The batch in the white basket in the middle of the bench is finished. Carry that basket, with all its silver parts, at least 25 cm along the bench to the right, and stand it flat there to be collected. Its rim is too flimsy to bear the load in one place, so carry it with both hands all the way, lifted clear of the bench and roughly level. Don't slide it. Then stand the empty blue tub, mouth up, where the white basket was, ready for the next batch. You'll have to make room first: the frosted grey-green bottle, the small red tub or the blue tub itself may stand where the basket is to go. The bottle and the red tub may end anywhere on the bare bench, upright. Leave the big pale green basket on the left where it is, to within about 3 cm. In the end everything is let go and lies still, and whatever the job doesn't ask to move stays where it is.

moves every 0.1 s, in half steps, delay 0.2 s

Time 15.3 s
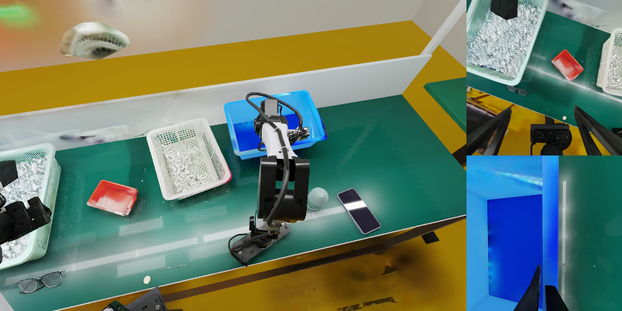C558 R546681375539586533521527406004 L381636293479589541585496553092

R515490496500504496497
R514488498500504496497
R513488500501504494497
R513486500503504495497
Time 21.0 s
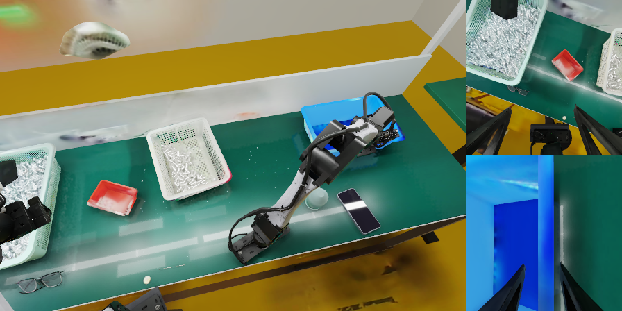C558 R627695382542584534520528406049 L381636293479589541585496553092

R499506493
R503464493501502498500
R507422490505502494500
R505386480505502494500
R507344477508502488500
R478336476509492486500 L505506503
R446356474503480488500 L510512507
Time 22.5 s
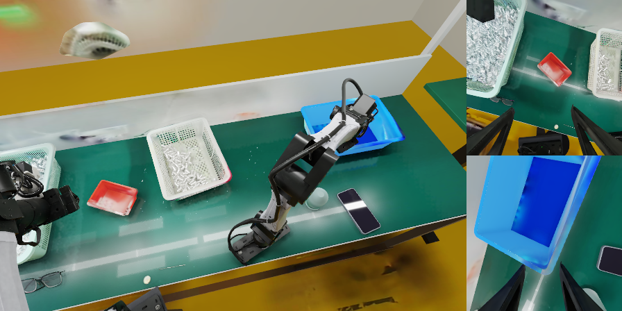C558 R584675377519588543563523426049 L394647311485586549589489545080

R333484503494430499500 L555560575504494495492
R334484501494432499500 L555562575504494495494
R334484501494432499500 L556560573506494496493
R334486499494432499500 L556556573506496496495
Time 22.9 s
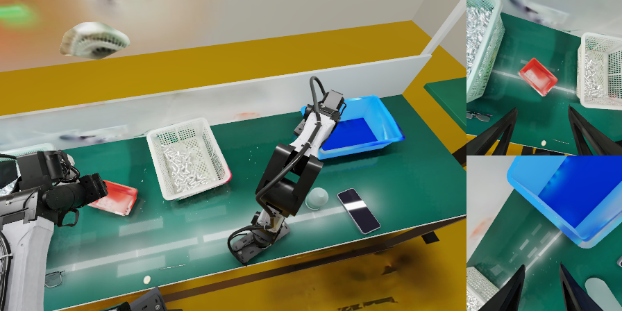C558 R560675379504590543583521449049 L404655324488584554589486543071

R337482503496434500500 L556556573506496496493
R338478506497436501500 L554558572506496496495
R340478506497436501500 L555558570506496496492
R341476509497436501500 L555560570506498496494
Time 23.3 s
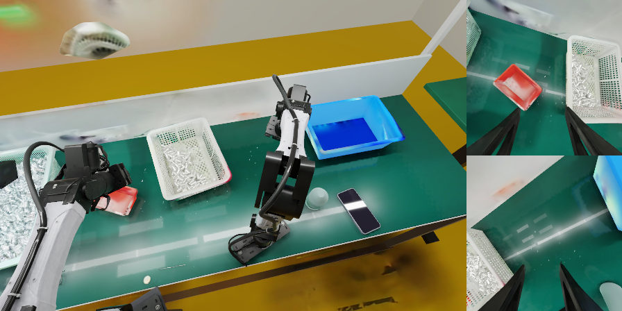C558 R533675381488592537596520481049 L414663338491580559590481540063

R340480511496436500500 L554562569507498499493
R340484506495436502500 L551564566505498498500
R352500501493442501500 L542560555504498500500
R365514496493448501500 L532552548504498500500
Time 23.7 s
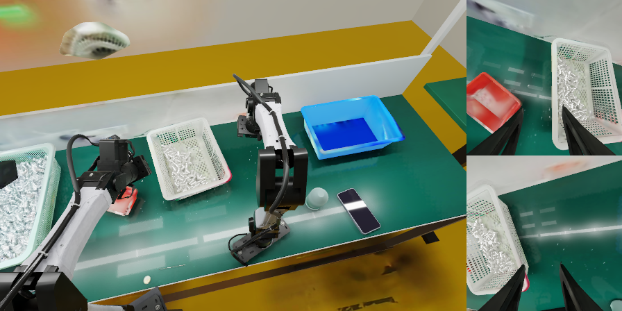C558 R505675383475593527597521515049 L424672352494576564590476537053

R403528490493462501500 L521536534504496500500
R434534489496476500500 L513528524504496502500
R467516495499486502500 L505516513
R484508488498492499500 L500512504
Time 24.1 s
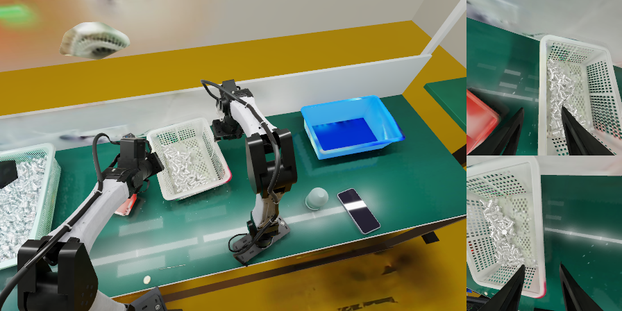C558 R488681383470594517591523535049 L429679359495574567590474536053

R491502487498494499500 L500510500
R492500489 L500510500
R492498489 L500510500
R492496489 L500510500
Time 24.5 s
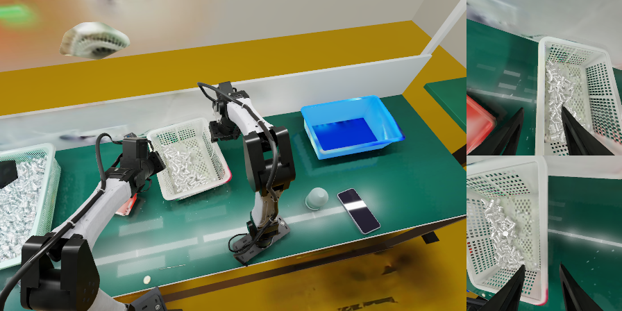C558 R487682382469594516590523536049 L429679360494574567590474536053

R492496489 L500510500
R492496489 L501508498
R492496489 L501504498
R492496489
R492496489
